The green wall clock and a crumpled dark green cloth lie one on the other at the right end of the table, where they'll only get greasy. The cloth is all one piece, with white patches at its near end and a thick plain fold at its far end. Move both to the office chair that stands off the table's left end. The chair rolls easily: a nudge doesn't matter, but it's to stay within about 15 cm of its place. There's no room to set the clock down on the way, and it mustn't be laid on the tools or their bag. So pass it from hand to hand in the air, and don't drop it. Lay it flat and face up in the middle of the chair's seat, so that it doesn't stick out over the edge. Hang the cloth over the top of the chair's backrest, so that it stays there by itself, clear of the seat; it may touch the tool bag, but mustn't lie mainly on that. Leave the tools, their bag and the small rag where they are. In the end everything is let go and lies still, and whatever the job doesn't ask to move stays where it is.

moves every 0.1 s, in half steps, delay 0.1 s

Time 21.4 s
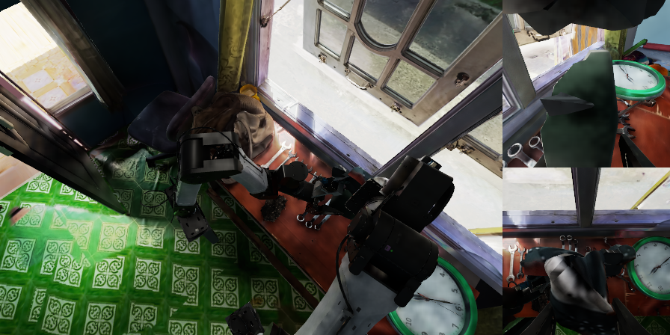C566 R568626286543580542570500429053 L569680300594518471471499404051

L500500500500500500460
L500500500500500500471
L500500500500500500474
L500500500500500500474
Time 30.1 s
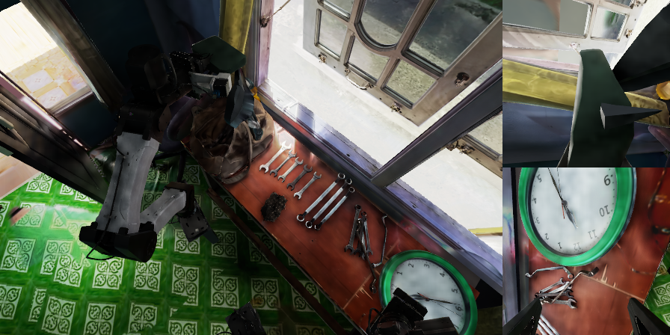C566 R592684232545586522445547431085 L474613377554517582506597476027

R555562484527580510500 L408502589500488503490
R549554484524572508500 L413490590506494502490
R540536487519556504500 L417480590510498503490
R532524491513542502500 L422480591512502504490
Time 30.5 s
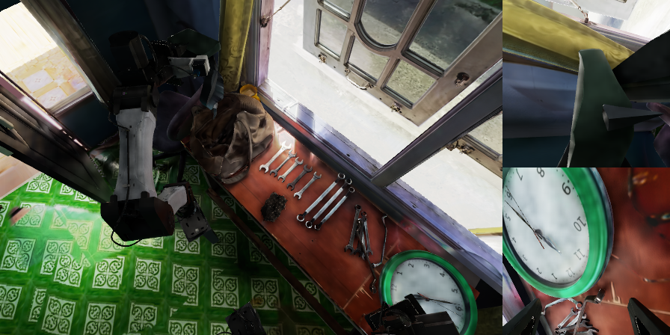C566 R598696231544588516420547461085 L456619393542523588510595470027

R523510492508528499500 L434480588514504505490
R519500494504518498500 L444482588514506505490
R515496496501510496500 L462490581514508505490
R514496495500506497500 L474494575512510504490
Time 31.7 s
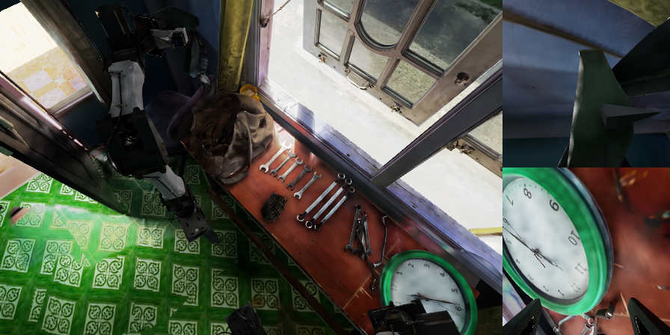C566 R601698229546588513415547476085 L440625424545520587510596473027

R503496502 L504490511505506504490
L507492508503506502490
L506494505503506502490
L506494505503506502490
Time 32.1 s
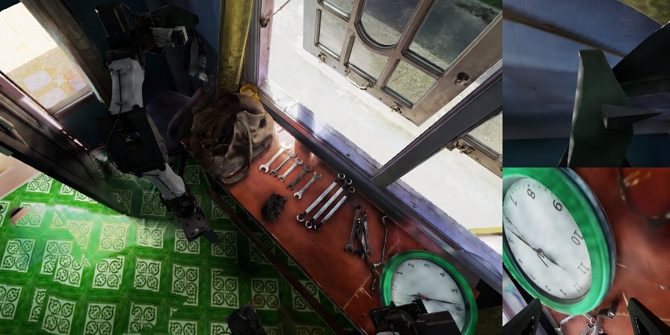C566 R601698230546588513416548476085 L440624425545519587509596474027

L506494505503504502490
L505494504
L503496502
hold
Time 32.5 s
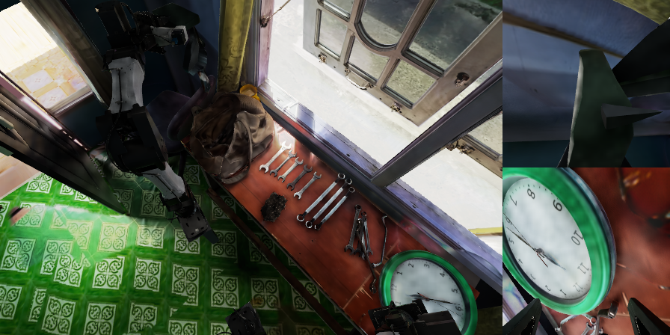C566 R601698230546588513416548476085 L440623426546519587508597475027

hold
hold
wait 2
R498506499502500501495 L500510503493502500490
R497512498502500501495 L502518504487504500490
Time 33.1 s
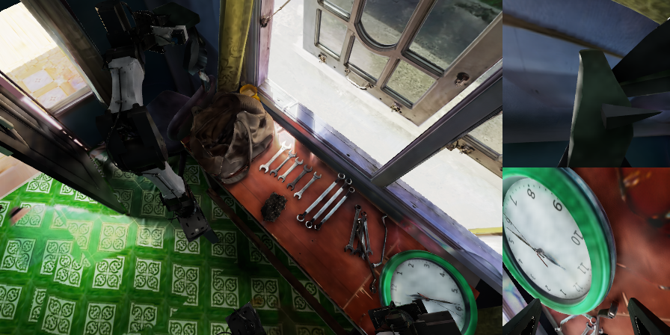C566 R601698230546588513416548476085 L441623426546518587507597476027

R494522498500500500492 L504532508477506500490
R491532496502500501492 L508544506467508500490
R485544494500500503492 L511556506460508500490
R483548492499500504492 L512564501456510499490
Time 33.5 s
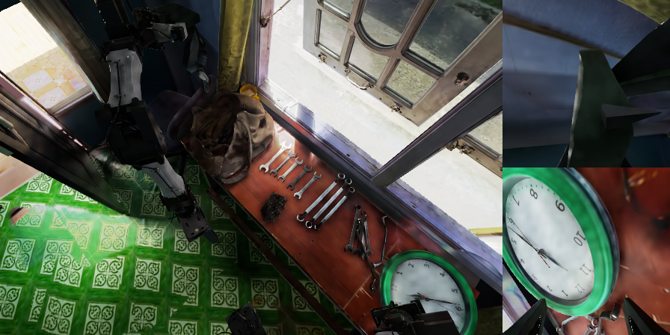C566 R602699230548587513416550476073 L441625429548525584505595469027

R489546494499500504492 L511570498453510500490
R496542495500500503492 L511570496453510500490
R502542497500500503492 L513568492454508498490
R504542498500500503492 L514566488456508499490
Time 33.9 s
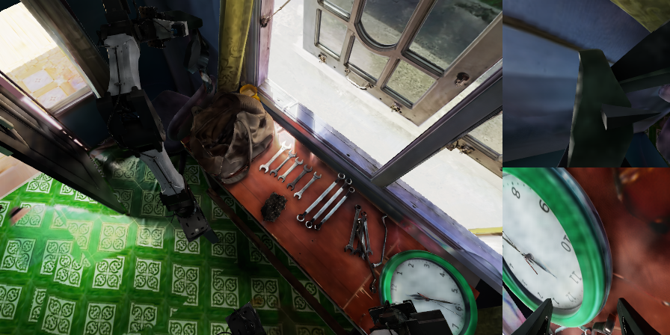C566 R602704229547587513416549476062 L441631432552539576503588453027

R503538500500500503492 L512558487460506500490
R500534500500500503492 L508552486463506500490
R498526499502500501495 L505546484468504499490
R497522498 L503542482473502500490
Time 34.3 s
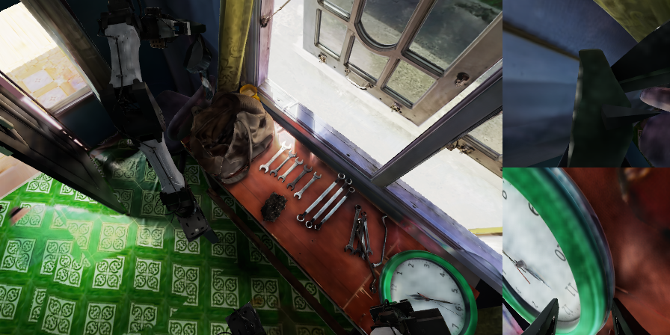C566 R604708230547587513416549476051 L443636433555549568500581441027

R494518498 L503536482478500499490
R490518497 L504526485483500500490
R487518498 L502520487487498500490
R485518496 L500518490490498500490
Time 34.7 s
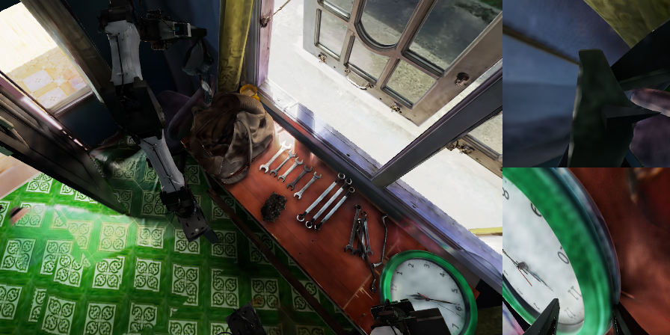C566 R605709230548587513417550476051 L443638432556553564500577436027

R485518496 L500518490490498500490
R485516496 L500518490490498500490
R491510498 L500518490491498498490
R496504499 L500514493493500500490
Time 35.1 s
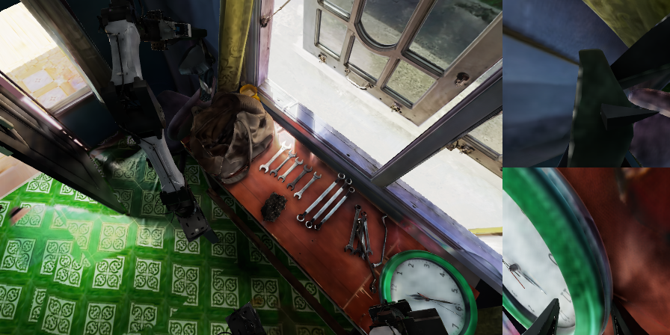C566 R604710230547587513416549477051 L443639432555554563500576435027

R496504499 L501510496
R496504499 L501504496
R496504499
R496504499
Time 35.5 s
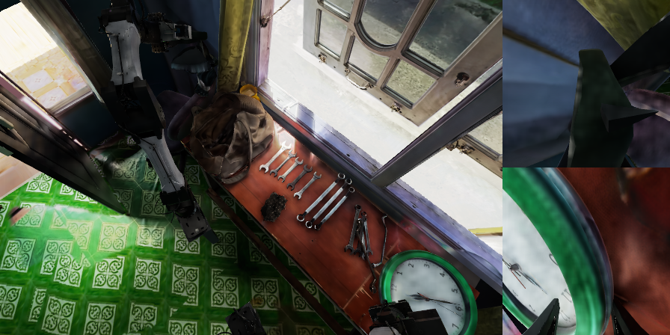C566 R604710230547587514416549477051 L444641431555556562500574433027

R496504499
R496504499
R496504499
R496504499
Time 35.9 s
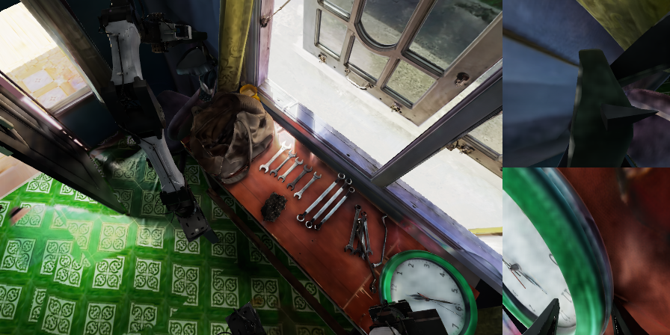C566 R604710230547587514416549477051 L444641431555556562500574433027

R496504499
R496504499
R496504499
R496504499
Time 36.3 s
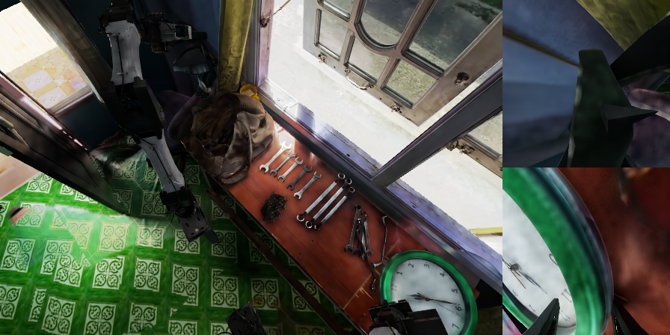C566 R604710230547587514416549477051 L444641431555556562500574433027

R496504499
R496504499
R496504499
R496504499
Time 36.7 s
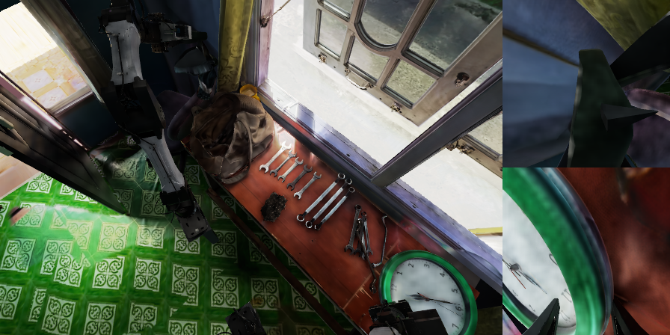C566 R604710230547587514416549477051 L444641431555556562500574433027

R496504499
R496504499499500502460 L499512502504498498490
R496504499499500502460 L498526503508496499490
R502498501500500500468 L496546502512494497490
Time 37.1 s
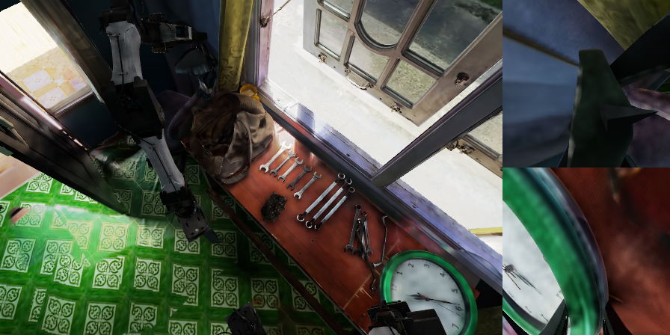C566 R603711230547587514416549477026 L443644431555556561500574432027

R496504499498500503481 L496534502521490498490
R496506499498500503481 L494518505531490498490
R498506499498500503481 L493508512537490500490
R498508499 L494512518538490499490
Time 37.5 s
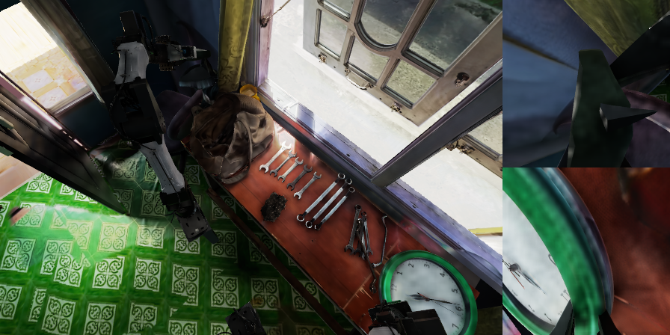C566 R604711230548587514416550476020 L444659429555555563503574432027

R498510499 L496520522538492499490
R498510499 L496526522538494499490
R498510499 L498524523538496499490
R497510500 L495524524535496496490
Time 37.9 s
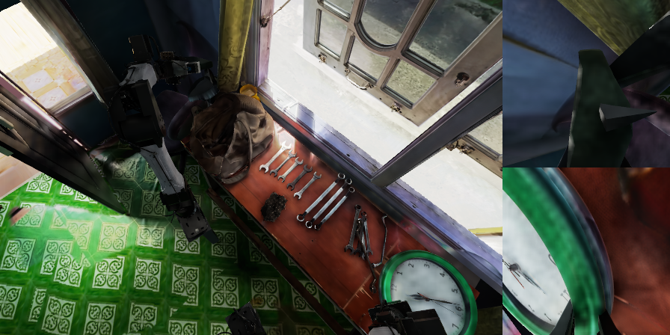C566 R604711230548587514416550476020 L444671429553548570506580440027

R497510500 L494530525532496494490
R497510500 L485542526521496486490
R498510499 L475548524512496481490
R497510500 L465544524506494475490
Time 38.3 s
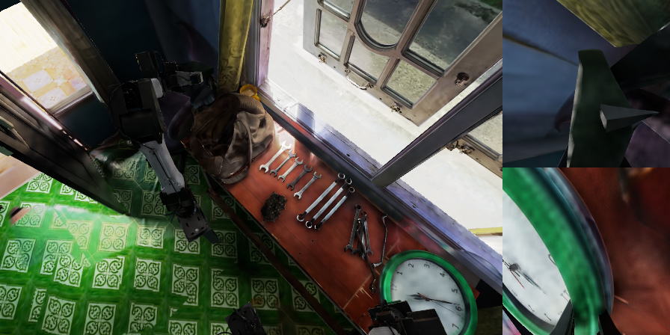C566 R604711230548587514416550476020 L443681432553540575509585448027

R497510500 L459542522503494472490
R498510499 L462544517498494469490
R497510500 L465548516494494468490
R497510500 L467544518491494466490
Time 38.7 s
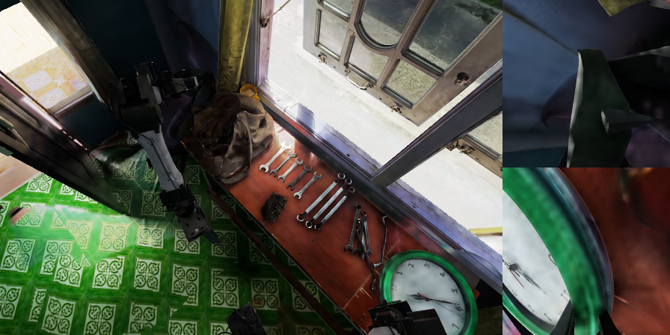C566 R604711230548587514416550476020 L437692435554536576522581446027

R497510500 L464538521491494466490
R498510499 L462534521489494464490
R498510499 L461536518488492463490
R497510500 L462540517483492462490
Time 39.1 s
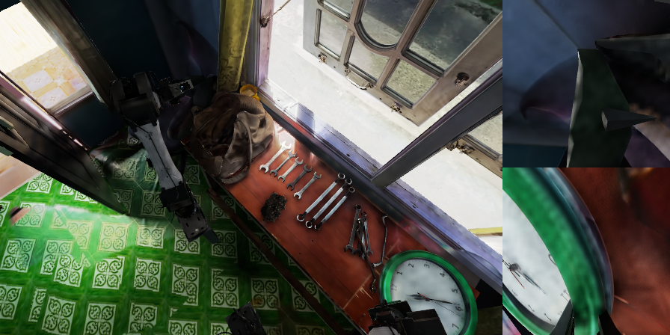C566 R604711230548587514416550476020 L432702437557533575536572441027

R497510500 L461544516482492461490
R498510499 L464540515484492465490
R498510499 L466534512484492468490
R497510500 L474522508488494476490
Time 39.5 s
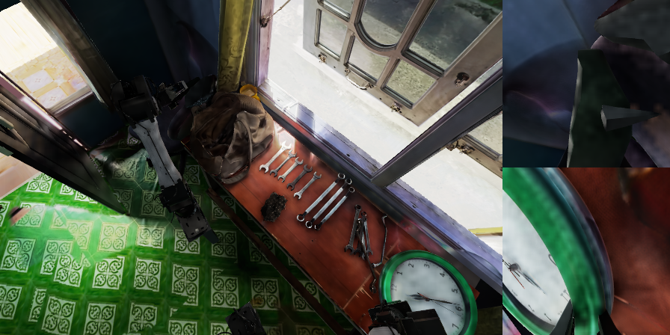C566 R604711230548587514416550476020 L428712439560531574550558436027

R497510500 L480510507492496481490
R497510500 L485500504497496488490
R498510499 L488496503499498492490
R498510499 L489496502
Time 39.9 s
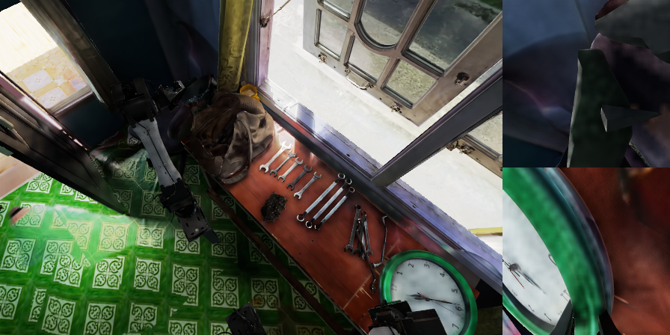C566 R604711230548587514416550476020 L426714440561529574555551434027

R497510500 L487498500
R497510500 L487500500
R498510499 L487500500
R498510499 L490500500
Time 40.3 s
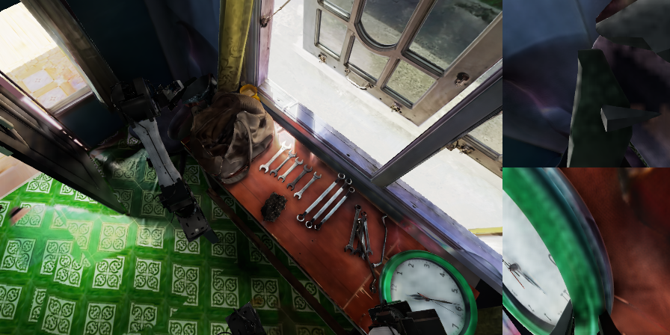C566 R604711230548587514416550476020 L426714440561529573556550434027

R497510500 L493498502
R497510500 L496498502
R497510500
R498510499
